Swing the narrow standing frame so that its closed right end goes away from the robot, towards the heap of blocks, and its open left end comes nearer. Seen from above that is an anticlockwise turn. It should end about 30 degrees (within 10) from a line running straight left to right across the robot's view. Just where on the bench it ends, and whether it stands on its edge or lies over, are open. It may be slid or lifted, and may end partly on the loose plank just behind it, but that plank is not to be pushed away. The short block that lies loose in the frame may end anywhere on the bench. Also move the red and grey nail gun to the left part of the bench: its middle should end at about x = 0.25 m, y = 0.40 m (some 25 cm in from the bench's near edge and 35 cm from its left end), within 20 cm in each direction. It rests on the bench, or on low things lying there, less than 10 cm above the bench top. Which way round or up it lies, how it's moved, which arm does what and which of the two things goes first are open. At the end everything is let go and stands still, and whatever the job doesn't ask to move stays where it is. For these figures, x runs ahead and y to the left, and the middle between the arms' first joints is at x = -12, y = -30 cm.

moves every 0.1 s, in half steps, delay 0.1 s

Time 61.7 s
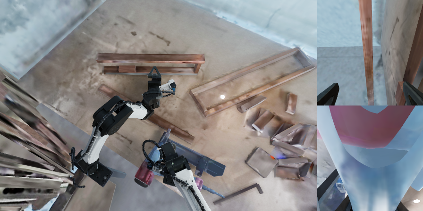C566 R518719258499600493527507596044 L497701389501497600498600503094

R472470519501500513490
R472482519502500515490
R472492519502500515490
R472494516501500513490
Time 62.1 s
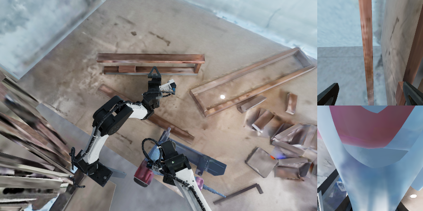C566 R518716258499600492527508596044 L497701389501497600498600503094

R471494517502500515490
R471494517502500515490
R472494519504500514490
R470494520504500514490
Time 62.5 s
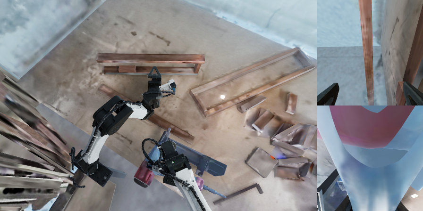C566 R518716258499600492527508596044 L497701389501497600498600503094

R466504517502500520490
R463512517501500522490
R455524514501500530490
R449534511499500535490
R444546507497500539490
R442552504496498541490
R445554502495498540490
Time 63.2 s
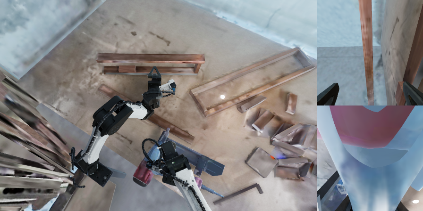C566 R516719258494600492527509596044 L497701389501497600498600503094

R445554504494498538490
R447554508496498537490
R445554513498498536490
R445560513498496533490
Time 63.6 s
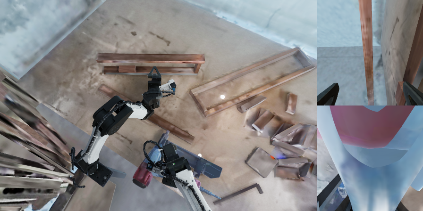C566 R515724256491599492528510596044 L497701389501497600498600503094

R446564511497496532490
R447570508495496531490
R446574506494496529490
R447566505492496530536
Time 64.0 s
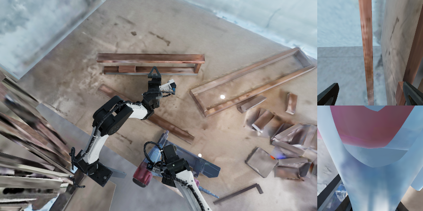C566 R515728257490599494527509596044 L497701389501497600498600503094

R447554505494496529536
R451544503494496529531
R475584461471496514500
R495626431454496504500
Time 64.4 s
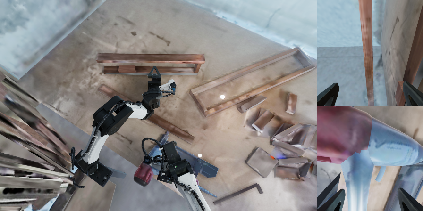C566 R508717268477596514527493596077 L497701389501497600498600503094

R500638421449496500500
R503638422448496498500
R508630426450496494500
R509608439459498494500
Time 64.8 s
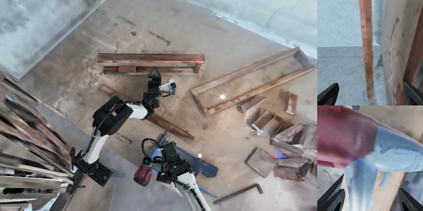C566 R507724264474596504525502597077 L497701389501497600498600503094

R508580454468498493500
R508526470478500494500
R507478484485500495500
R507438489491500496500 L502496483493500500486
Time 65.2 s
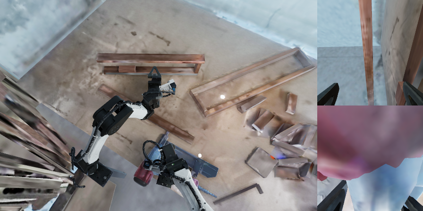C566 R508731259475597494524512596077 L497701389501497600498600503094

R508412493494500497500 L503494466485502502486
R509400492 L506492450480502502492
R514394488495502496500 L508470430475502501500
R516396484493502495500 L509452421473500497500
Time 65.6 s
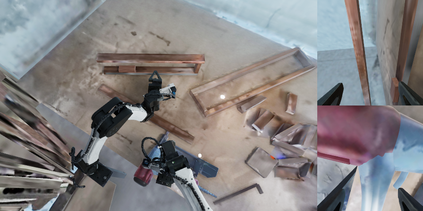C566 R506718261474596495524511597077 L499704383504507600494600493081

R520402479492502493500 L504456415468498497500
R538406473493508495500 L500470412465496499500
R554410469493514495500 L492490410461496504500
R565412465495518496500 L486502409458496511500
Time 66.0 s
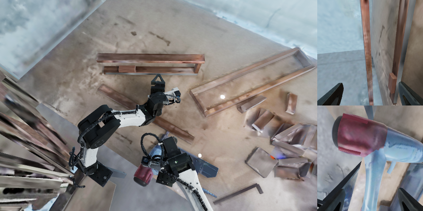C566 R509705261474596496526511596077 L503696369507520598497598480081

R575424466498522497500 L483502408458496511500
R582440462499526498500 L484492410461496509500
R588452460499528498500 L489478414465494507500
R568472463496522498500 L488472435474494503500
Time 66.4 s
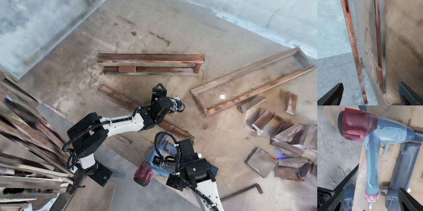C566 R521693259472596504538507592077 L504698355507541591490591460081

R566480459495522499500 L487470434474494503500
R571482459495524499500 L484474428470494504500
R584476458497528499500 L489472416467496503500
R567478464497522499500 L491470429473498502500
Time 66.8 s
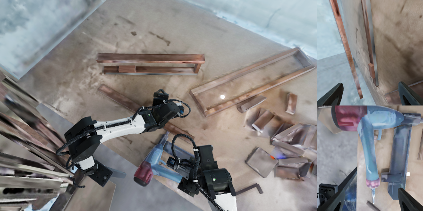C566 R532689255473596510551506586077 L505697346505553585489585448081

R563478461498520501500 L487474426473498502500
R566480459497522502500 L484478424470498504500
R579478457498526501500 L489476414467498503500
R561480462498520501500 L487476426471498503500
